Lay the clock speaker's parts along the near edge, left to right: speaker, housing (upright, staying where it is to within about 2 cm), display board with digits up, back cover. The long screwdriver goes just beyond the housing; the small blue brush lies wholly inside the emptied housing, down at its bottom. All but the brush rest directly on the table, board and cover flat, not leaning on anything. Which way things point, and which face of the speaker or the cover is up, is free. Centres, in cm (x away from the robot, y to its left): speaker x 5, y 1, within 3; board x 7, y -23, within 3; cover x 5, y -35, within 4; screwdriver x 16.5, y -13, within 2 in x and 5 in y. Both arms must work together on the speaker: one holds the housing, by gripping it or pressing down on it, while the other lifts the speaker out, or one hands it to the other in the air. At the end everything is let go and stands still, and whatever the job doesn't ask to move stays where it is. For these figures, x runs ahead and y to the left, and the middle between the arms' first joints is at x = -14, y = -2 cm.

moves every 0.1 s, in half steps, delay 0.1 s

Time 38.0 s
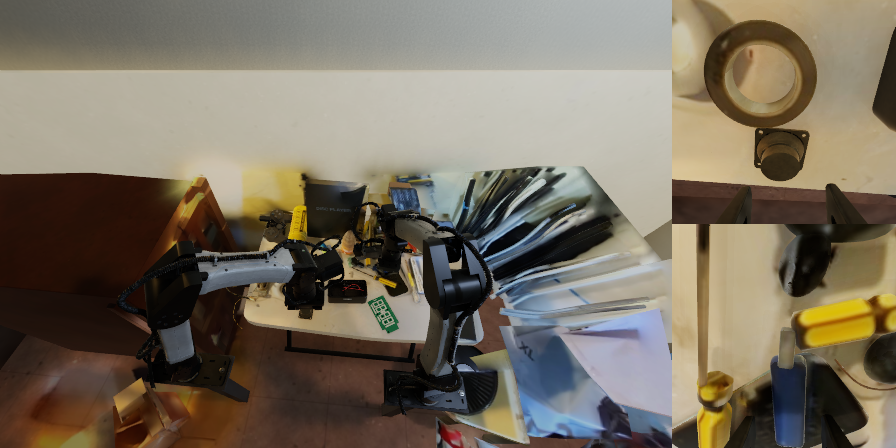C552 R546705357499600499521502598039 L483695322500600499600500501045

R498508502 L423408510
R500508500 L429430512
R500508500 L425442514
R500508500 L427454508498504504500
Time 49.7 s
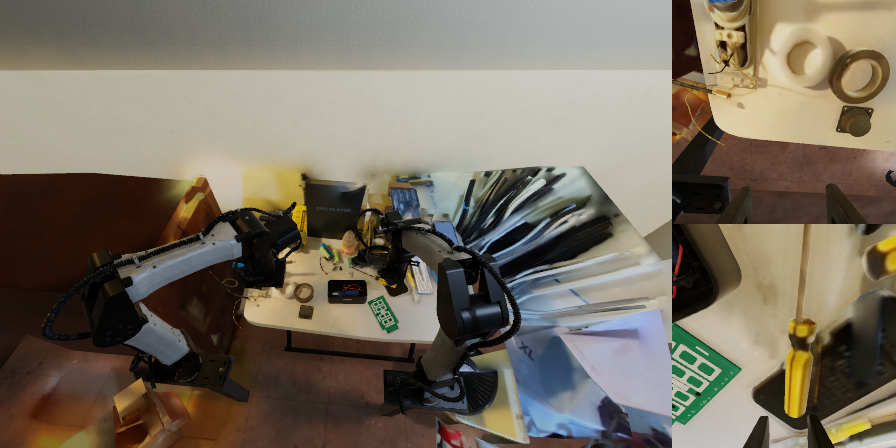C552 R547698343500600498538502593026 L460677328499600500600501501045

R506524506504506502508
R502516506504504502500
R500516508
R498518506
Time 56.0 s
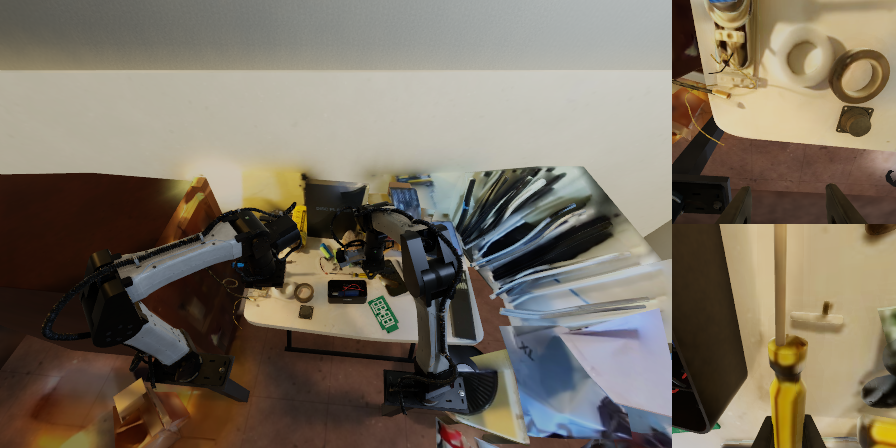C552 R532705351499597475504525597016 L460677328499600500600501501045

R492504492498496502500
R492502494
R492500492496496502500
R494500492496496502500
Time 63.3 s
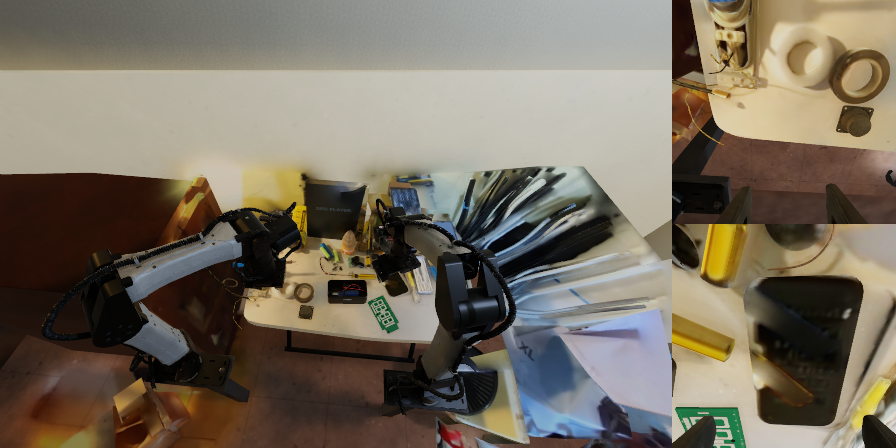C552 R549698348499600500591501540086 L460677328499600500600501501045

R510538507
R508534502
R504534504
R502538502
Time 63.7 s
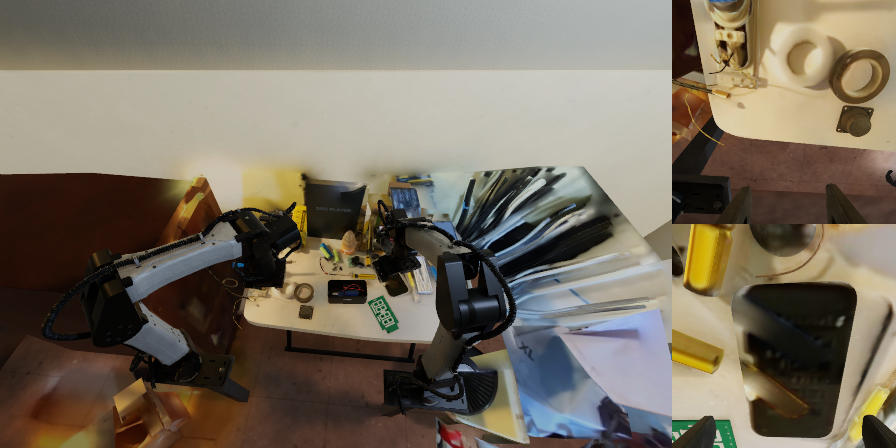C552 R549700349499600502592500539086 L460677328499600500600501501045

R502542498
R502544494492500500500
R502544494492500500500
R502544494494500500500
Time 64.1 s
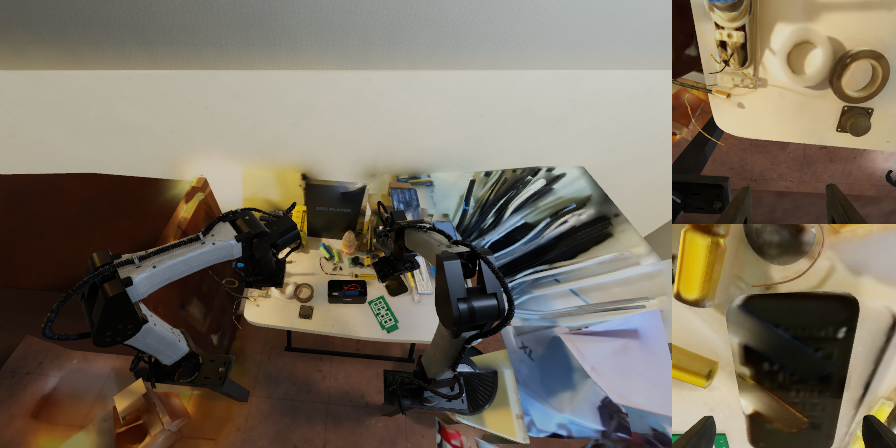C552 R549703350499600503592500539086 L460677328499600500600501501045

R502542494494500500500
R502536494494500500500
R502530496492500500500
R502526494492500500500
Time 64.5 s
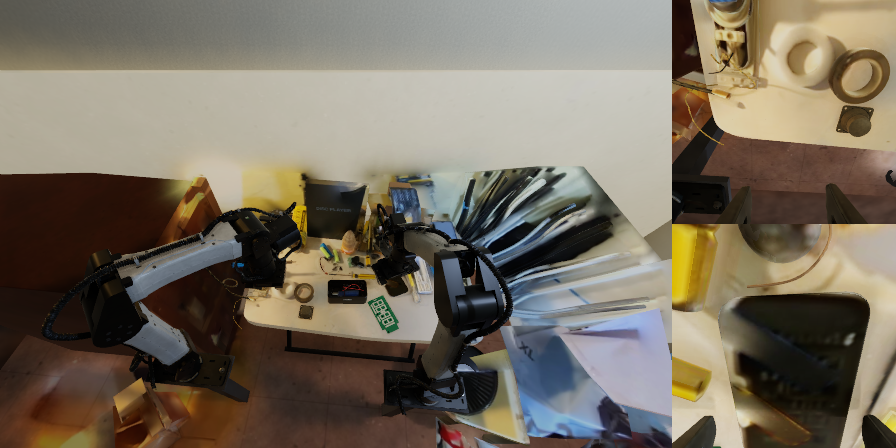C552 R549705350499600504592500539086 L460677328499600500600501501045

R502526492492500500500
R502524494492500500500
R502524494492500500500
R502524492492500500500
R502524492492500500500
R502522494492500500500
R502524492492500500500
R502524492492500500500
R502524492492500500500
R502524492492500500500
R502524492492500500500
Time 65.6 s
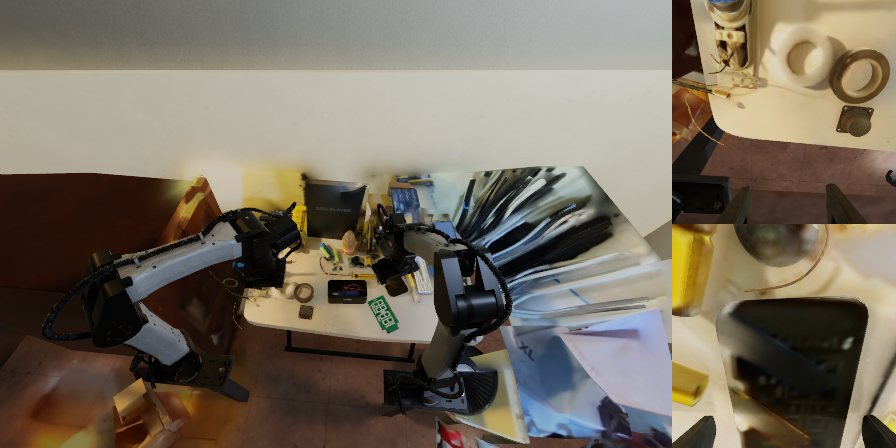C552 R550706350499600503592500539086 L460677328499600500600501501045

R502520494494500500500
R500512494
R500508496
R500508496
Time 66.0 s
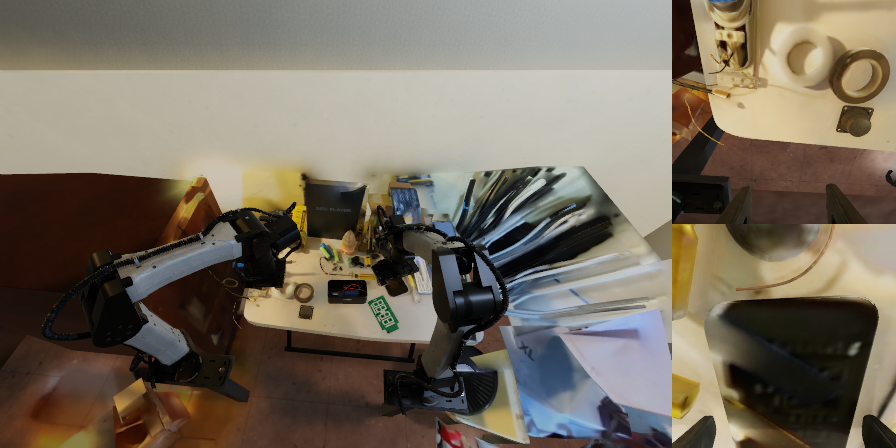C552 R550707350499600501592500539086 L460677328499600500600501501045

R500508494496500500495
R500508494496498500495
R498508496496498500490
R498508496496498500490
R498508496498498500490
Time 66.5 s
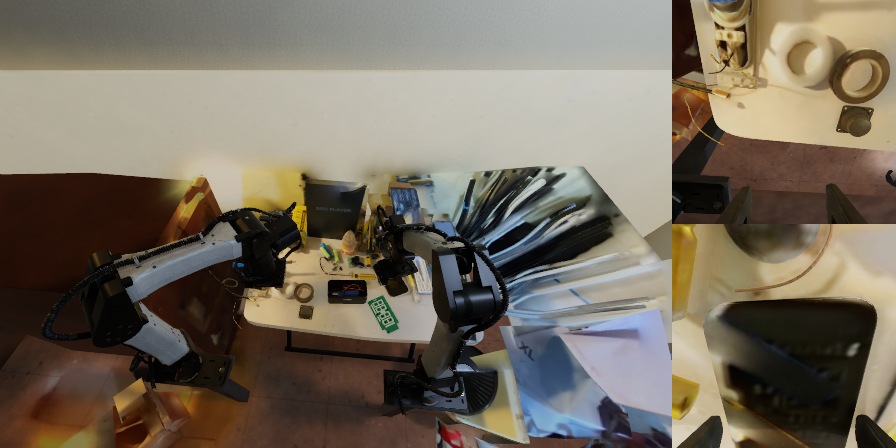C552 R550707350499600502592500539074 L460677328499600500600501501045

R498506494498498500490
R500508494496498500490
R500508494496500500495
R500508494496498500495
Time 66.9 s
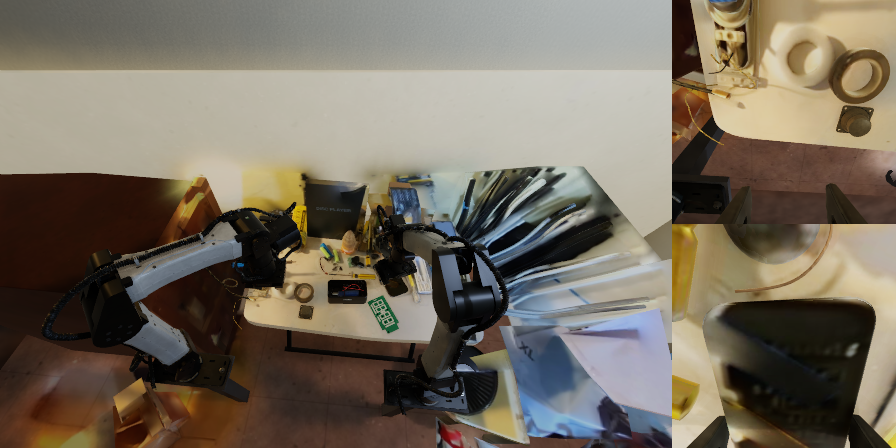C552 R550707350499600502592500539070 L460677328499600500600501501045

R498506494496498500495
R498506494496498500505
R500506494
R500508494
R498508494
R498508494
R500508494
R500506494
R498480494
R498452494
R502428492496484500500
R503408490500470500500
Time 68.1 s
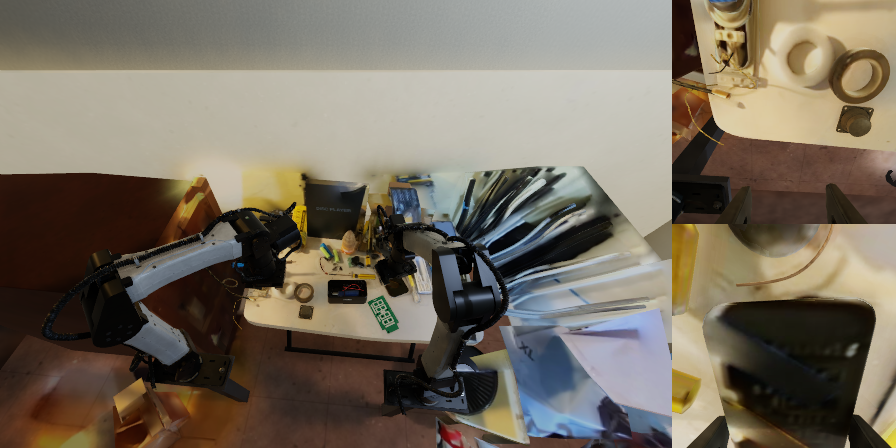C552 R550705350500600499592501539070 L460677328499600500600501501045

R513416475502456500500
R525428455502448500500
R538450436500444500500
R545472418496442500500
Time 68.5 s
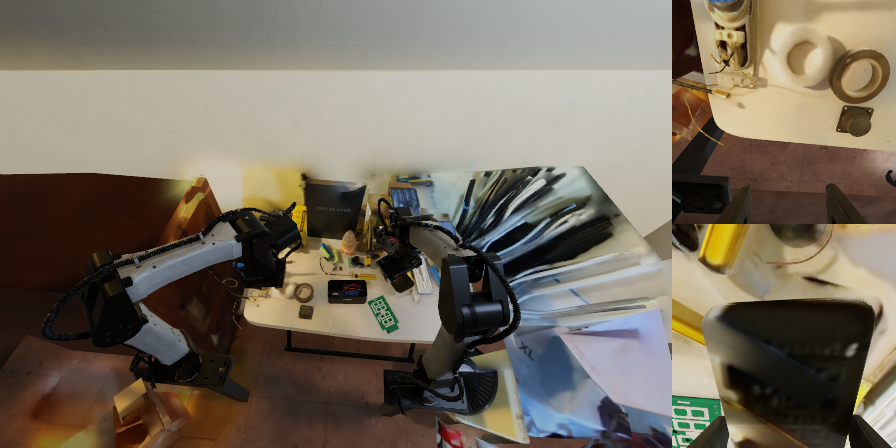C552 R553696347499600503583499556070 L460677328499600500600501501045

R547484410494438500500
R545484414496436500500
R543482420498434500500
R543482420500434500500
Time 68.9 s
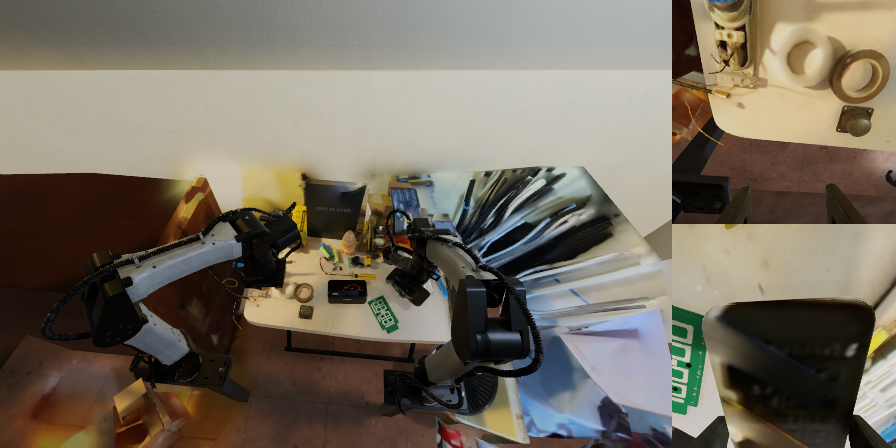C552 R562695334499600501567500575070 L460677328499600500600501501045

R543484418500434500500
R543486416498434500500
R538490422498432500500
R534494426496432500500
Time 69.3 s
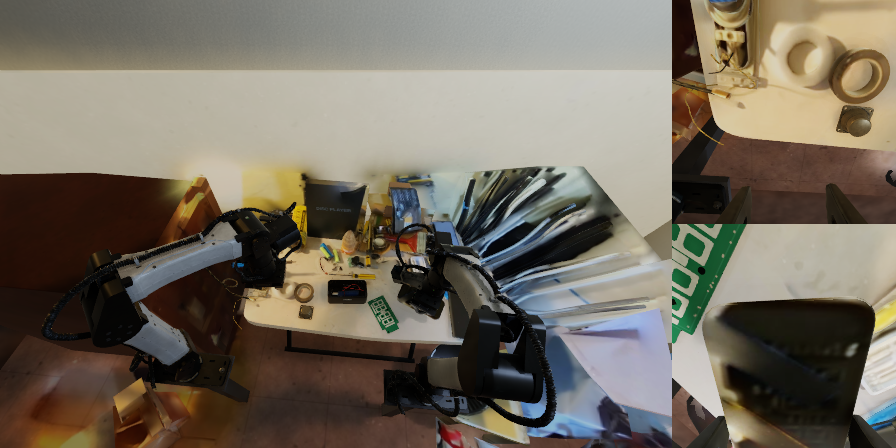C552 R570694323499600502546498589070 L460677328499600500600501501045

R519516445496436500500
R506530462496442502500
R497534480496452502500
R498528498502466500500
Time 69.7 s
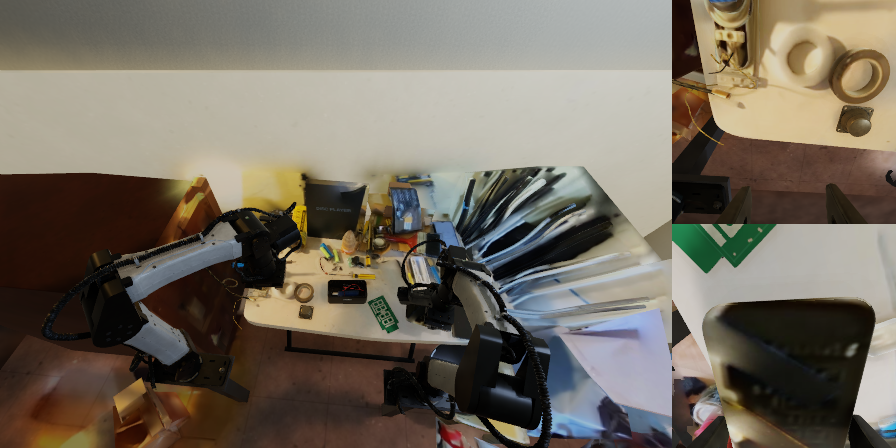C552 R573698315499600499525502597070 L460677328499600500600501501045

R500526506504478500500
R500524504504486500500
R498520504502490500500
R498518504502492500500
